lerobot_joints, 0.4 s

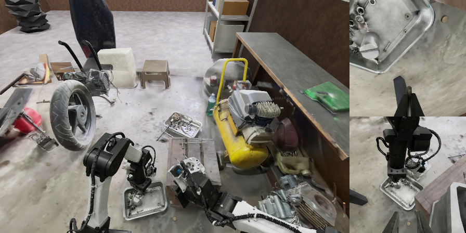R joints 55 61 29 -3 0 2, 188 3 445, 47 68 -57, 81 -58 -3, 22. L joints -16 123 56 -39 12 14, 227 168 221, -33 -13 -94, -42 -87 27, 5. Camera -84 -14 1118, 70 5 -71, 8 -100 1
{"right_j1.pos": 55.5, "right_j2.pos": 61.0, "right_j3.pos": 29.1, "right_j4.pos": -2.8, "right_j5.pos": -0.2, "right_j6.pos": 1.8, "right_grip.pos": 23, "left_j1.pos": -15.9, "left_j2.pos": 122.9, "left_j3.pos": 55.8, "left_j4.pos": -39.3, "left_j5.pos": 12.3, "left_j6.pos": 13.8, "left_grip.pos": 5}

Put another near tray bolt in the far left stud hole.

{"right_j1.pos": 62.8, "right_j2.pos": 73.1, "right_j3.pos": 22.3, "right_j4.pos": 31.5, "right_j5.pos": 7.3, "right_j6.pos": 2.6, "right_grip.pos": 23, "left_j1.pos": -12.8, "left_j2.pos": 115.1, "left_j3.pos": 61.0, "left_j4.pos": -59.6, "left_j5.pos": 23.8, "left_j6.pos": -17.6, "left_grip.pos": 0}
